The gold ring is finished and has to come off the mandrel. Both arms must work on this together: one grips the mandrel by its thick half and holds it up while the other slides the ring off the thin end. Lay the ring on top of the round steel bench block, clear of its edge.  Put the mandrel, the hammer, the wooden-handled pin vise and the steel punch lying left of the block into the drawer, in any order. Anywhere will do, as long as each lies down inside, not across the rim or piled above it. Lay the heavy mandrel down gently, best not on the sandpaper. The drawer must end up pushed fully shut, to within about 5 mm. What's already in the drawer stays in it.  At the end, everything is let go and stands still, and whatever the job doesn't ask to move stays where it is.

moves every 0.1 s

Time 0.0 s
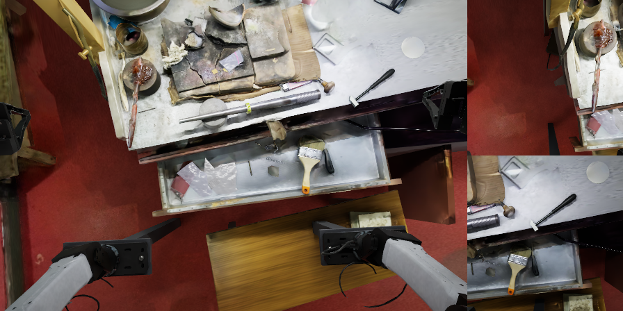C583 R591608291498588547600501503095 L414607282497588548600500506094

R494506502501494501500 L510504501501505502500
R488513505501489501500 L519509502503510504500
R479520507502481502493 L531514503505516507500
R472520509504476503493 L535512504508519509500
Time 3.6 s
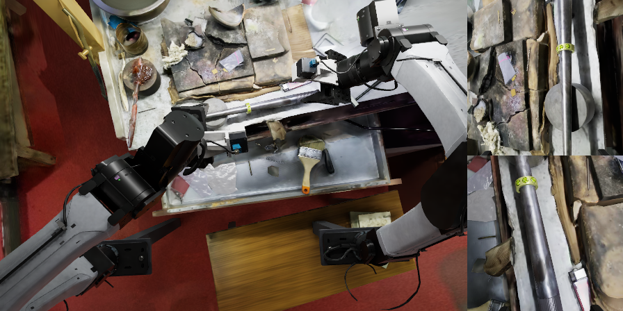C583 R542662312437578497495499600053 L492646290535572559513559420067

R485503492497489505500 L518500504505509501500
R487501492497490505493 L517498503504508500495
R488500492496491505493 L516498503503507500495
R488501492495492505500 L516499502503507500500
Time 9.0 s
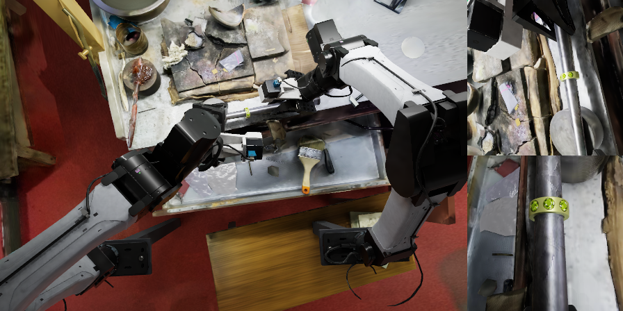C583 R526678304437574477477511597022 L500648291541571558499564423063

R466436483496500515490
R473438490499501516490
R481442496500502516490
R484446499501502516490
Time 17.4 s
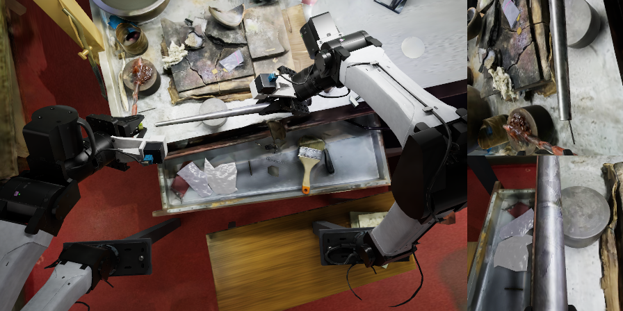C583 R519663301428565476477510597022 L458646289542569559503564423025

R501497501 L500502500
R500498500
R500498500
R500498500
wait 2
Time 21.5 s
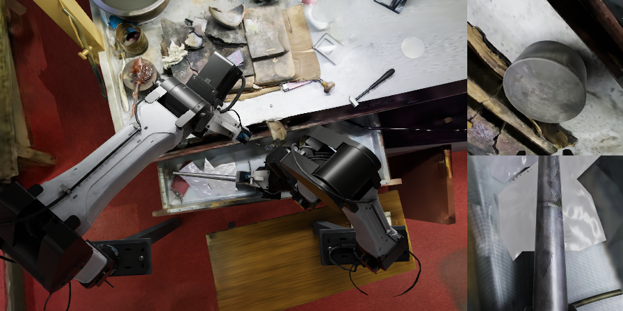C583 R516722263439579505510502599022 L488665302498596530446524419025

R495506527511521499490 L499506501494504519490
R500507527511521498490 L496504499495504517490
R504508525510521497490 L495502498495503516490
R503508523511519497490 L498502500496504514490
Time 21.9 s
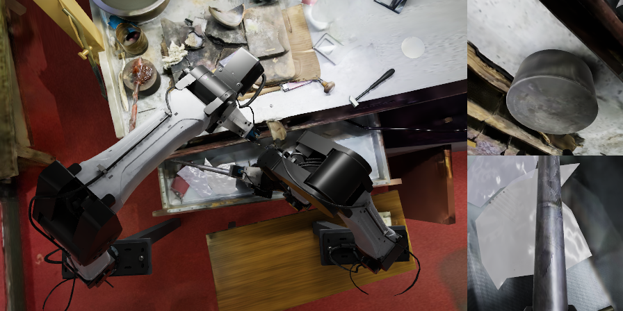C583 R512723266441580512522502597022 L491667303487596526441514420025

R503507523511518497490 L498503499496504514490
R506506522511515497490 L494502496496503511490
R506506523512515497490 L494501498496502511490
R506506523512516497490 L494500498497502511490
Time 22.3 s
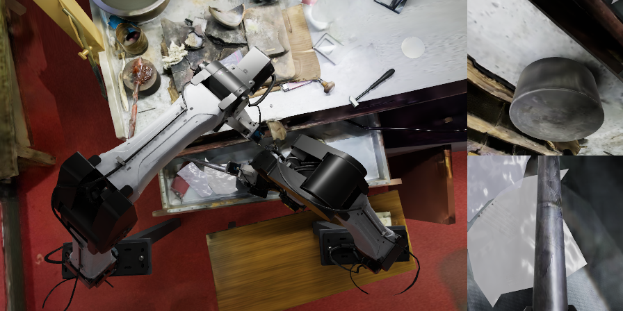C583 R510723267442580516529502596022 L493669304482595524439508421025

R505506523512517497490 L497501500497503511490
R505506522512516497490 L496502498497503511490
R508506522512514497490 L494501497497503510490
R511506521512513497490 L492499496497502508490
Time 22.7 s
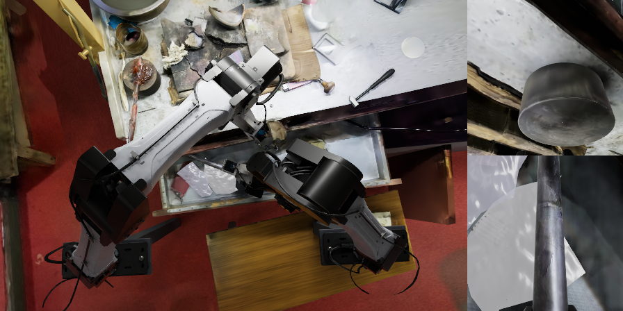C583 R508723268444580519534502594022 L494670304478595523437505422025

R512506520512511497490 L491498496498501507490
R512505520512510497490 L492498497498501506490
R512505519512509498490 L492498497499501506490
R511504520513509498490 L492498498499501506490
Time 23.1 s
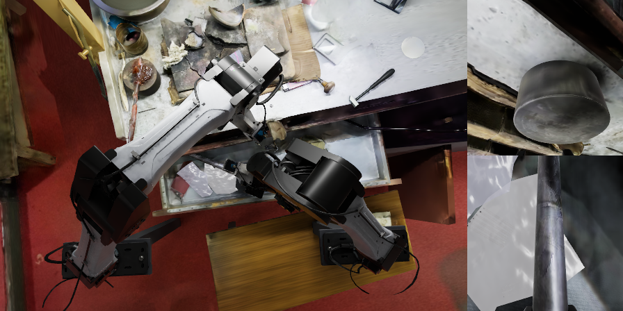C583 R509725268446582519536502593022 L494670304477595522437503422025

R509501520513509499490 L493499498499501505490
R505495521513508500490 L496499498499501504490
R500491522513507502490 L497500498
R498491520511506502490
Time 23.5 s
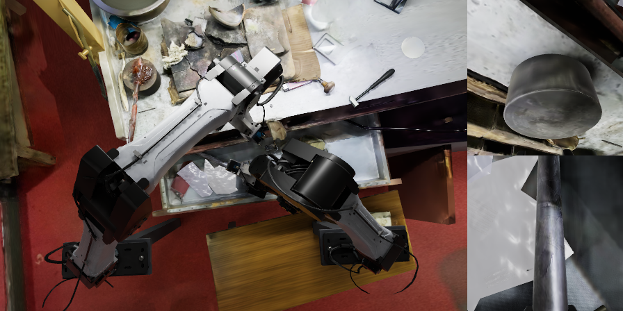C583 R512727269449582525539497592022 L492669304473594522436499423025

R496491517509504503490
R495492513507503503490
R495493509505502503490
R497496505503501502490
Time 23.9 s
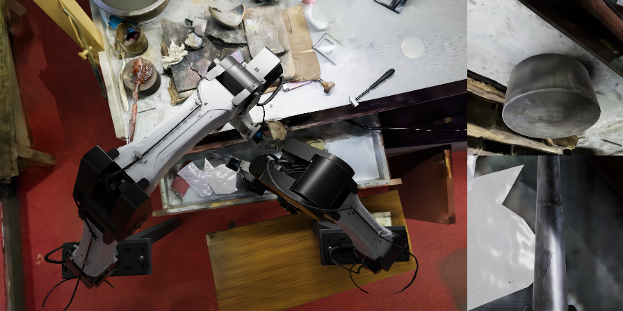C583 R511725273448579532542492590022 L492669304473594522436499423025

R498498502
hold
hold
hold
R500505499 L500504500
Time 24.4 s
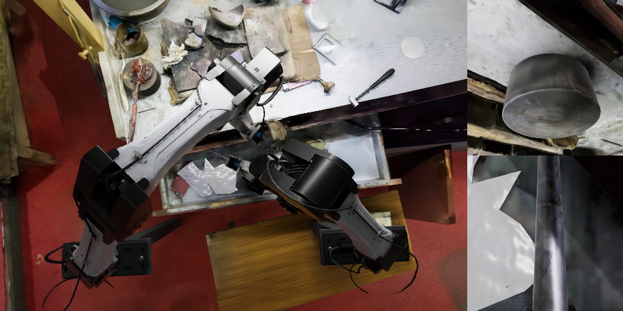C583 R511725273448579533543491590022 L492669304473594522436499423025

R500508499 L499508500
R500511499 L499510500
R498510501 L499511500
R495505503 L501509502
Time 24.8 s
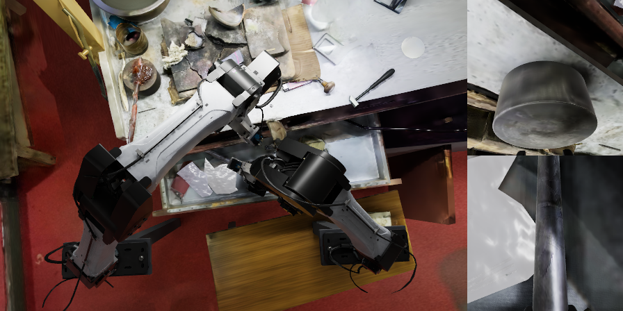C583 R513729272450581531543492590022 L491672303472594521436498423025

R492503505502500503490 L501509502
R494505503 L501509502
R495505503 L501508502
R497504502 L501505502
